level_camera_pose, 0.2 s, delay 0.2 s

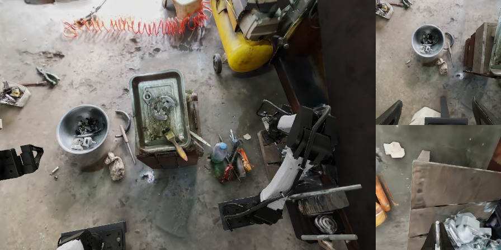R 421 975 260, 31 95 2, 90 -30 32, 4. L -427 514 92, -9 88 47, 98 1 18, 92. Camera 1156, 0 95 32, 100 0 0
R605744315531595502590470532004 L393628273491588547598501518092

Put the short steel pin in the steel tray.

R603740315530595501590471532000
